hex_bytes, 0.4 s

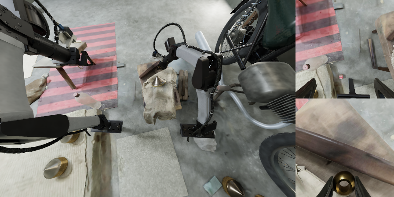R 82 547 532, -47 85 24, 44 -1 90, 35. L -338 301 329, 0 88 47, 100 1 -3, 93. Camera 884, -2 92 40, 100 3 0

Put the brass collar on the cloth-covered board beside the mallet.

77D7AC86885C7B17F5FFF800800800800800800000
